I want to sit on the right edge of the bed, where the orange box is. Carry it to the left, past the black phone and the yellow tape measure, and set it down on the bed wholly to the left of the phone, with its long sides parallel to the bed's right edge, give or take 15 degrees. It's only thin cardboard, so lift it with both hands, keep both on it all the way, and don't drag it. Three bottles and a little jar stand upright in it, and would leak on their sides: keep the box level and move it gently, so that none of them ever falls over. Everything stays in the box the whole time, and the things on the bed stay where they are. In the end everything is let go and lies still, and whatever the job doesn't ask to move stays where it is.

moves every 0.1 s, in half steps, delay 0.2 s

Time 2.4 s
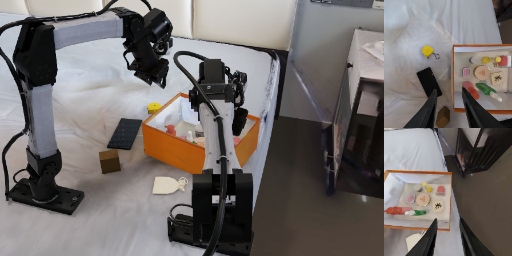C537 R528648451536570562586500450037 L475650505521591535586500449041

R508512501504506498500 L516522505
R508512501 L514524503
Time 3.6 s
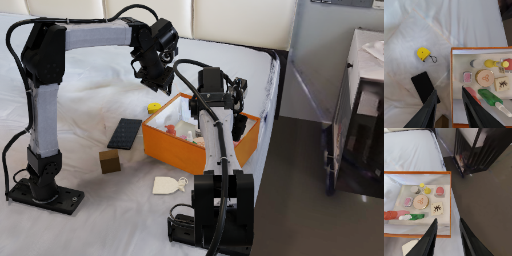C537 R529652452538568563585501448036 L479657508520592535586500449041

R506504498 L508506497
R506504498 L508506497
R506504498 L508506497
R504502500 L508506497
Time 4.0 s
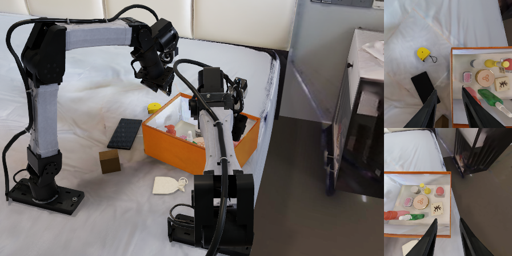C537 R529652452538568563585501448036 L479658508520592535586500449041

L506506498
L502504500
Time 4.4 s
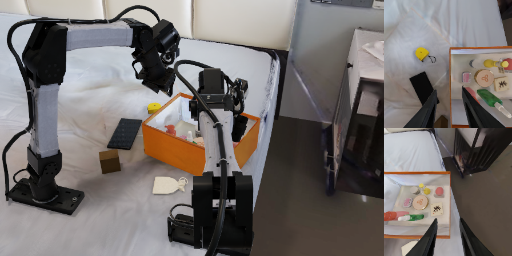C537 R529652452538568563585501447036 L480658507521592534586500449041

hold
R506518502 L505520508
R510538505 L509538513502502500500
R513558507 L509560515
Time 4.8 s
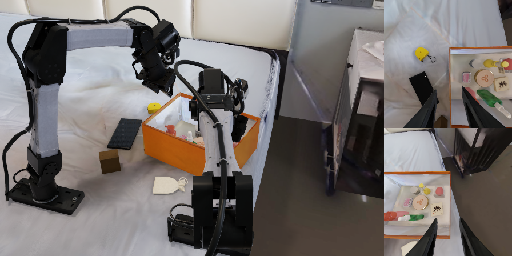C537 R529653452538567563585502447036 L480658507521591535586500449041

R509562509 L505564516
R505556510496494500500 L503554514
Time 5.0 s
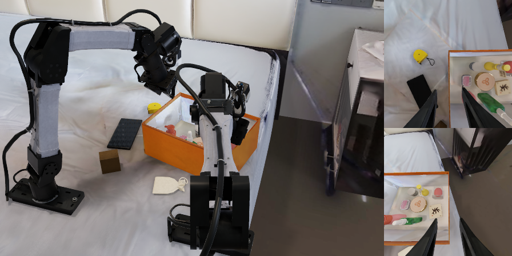C537 R531656453540566563584502445036 L482662509522591536586499449041

R501548508496494500500 L501542514
R499542508496494500500 L499532514
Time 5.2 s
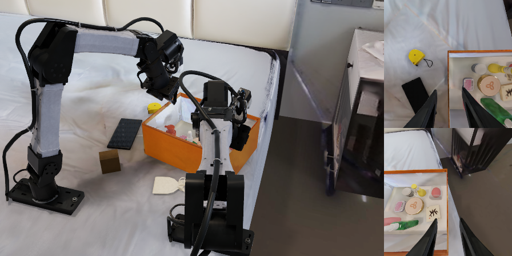C537 R532661454541566563583501444036 L483668510522591535586499449041

R498536506494494502500 L499526512
R498530506494496502500 L497524510
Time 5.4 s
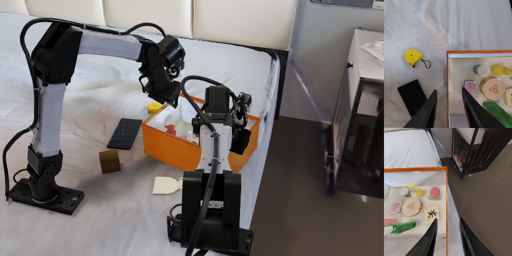C537 R533664455541565564583501445036 L483671510521591535586499449041

R496524506496494502500 L497520510
R494518504496494502500 L495512508
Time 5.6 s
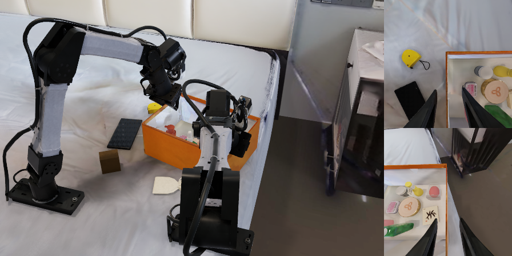C537 R534667455541566563583501445036 L484673511521591535586499449041

R496518504 L495512510
R496518506 L495512512
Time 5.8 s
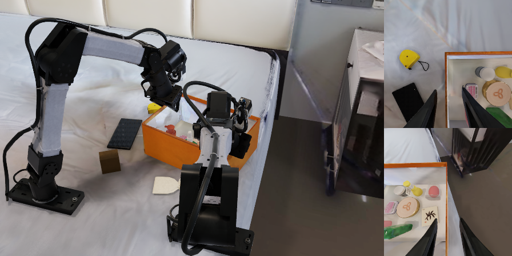C537 R534669456541566563583501445036 L484675511521591535586500449041

R496524504 L495516512
R494520502 L493516511
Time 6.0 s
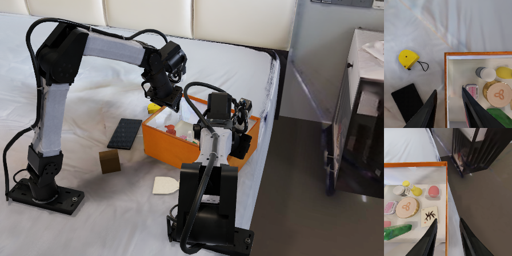C537 R534669456541566563584501445036 L485676511521591535586500449041

R494514502496496502463 L493510509498502502460
R494508502498496502463 L493504509498502502460
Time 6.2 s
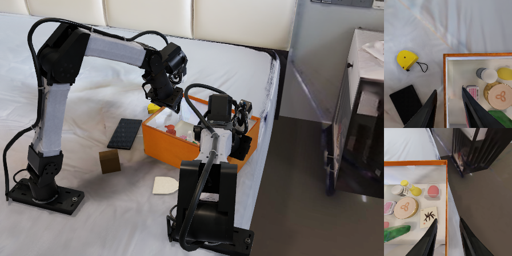C537 R534671457541566563584501445036 L485677512521591535586500449041

R496508500498496502489 L493502509500502502486
R498508498 L493500509
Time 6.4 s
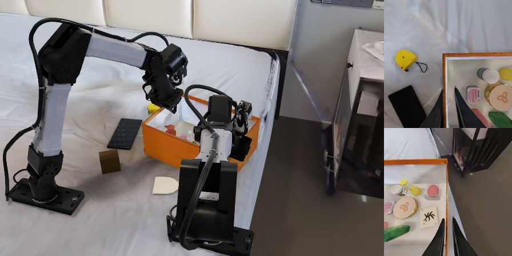C537 R534671457540566563584500446007 L485678512521591535585500448010

R498508498 L493500509
R498508498 L493500509
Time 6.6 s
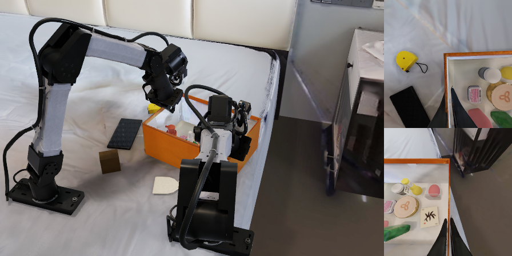C537 R534671457540566564585500447004 L485678512521591535585501447004

R496508498 L493500509
R498508498 L493500509
R498508498 L493500509
R496508498 L493500509
R496508498 L493500509
R498508498 L493500509
R498508498 L493500509
R496508498 L493500509
R500488504502500500497 L499482508502498498498
R505470510506500496497 L507464510506500496498
R507444512510500495497 L509434513508500495498
R509416515512500493497 L508406519510500493498
R509400517512500493497 L512388523511500491498
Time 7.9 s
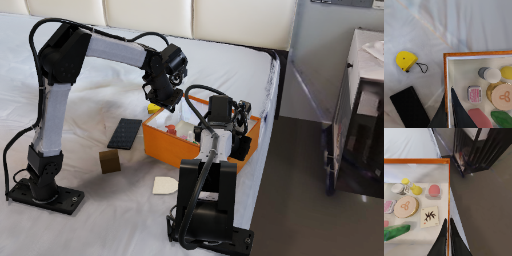C537 R534671457539566564585500447004 L485678512521591535585501447004

R514390519511502489497 L516380525513500489498
R514396519513500489497 L516386527515498487498
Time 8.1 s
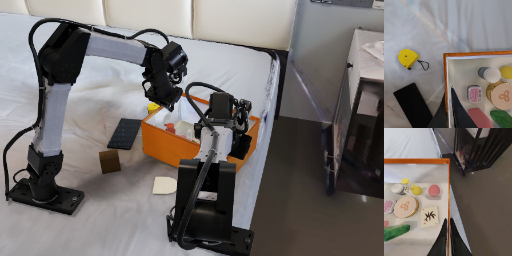C537 R533669456538568563585502447004 L484675511519593533585502447004

R512406519513500487497 L512396525515498487498
R509424517513500489497 L510416521513498487498
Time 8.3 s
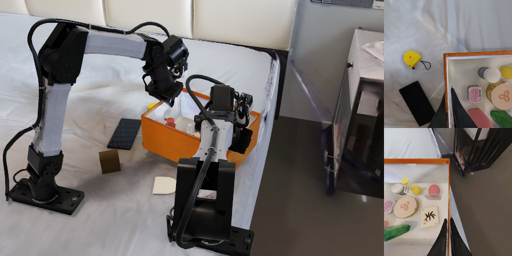C537 R534665457538568562585502447004 L484671511519593533584502446004

R509436515511500489497 L508424521513498489498
R509442515511500489497 L508432519513498489498
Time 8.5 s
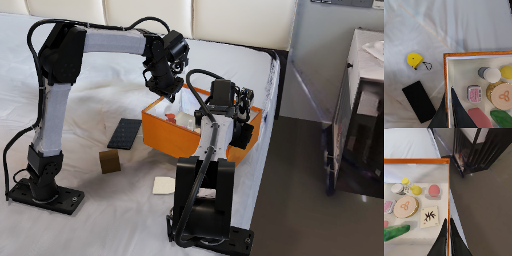C537 R534662457539568562584501446004 L485668512519592533584502446004

R507444515511500489497 L506434520513498489498
R507444515511500489497 L506436520513498489498
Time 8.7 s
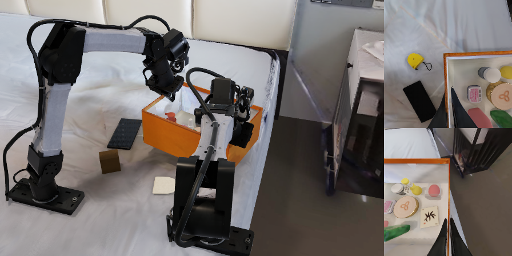C537 R534661457539568563584501446004 L485667512519592533584502446004

R509444513511500489497 L506436520513498489498
R509444513513500489497 L506436520513498489498
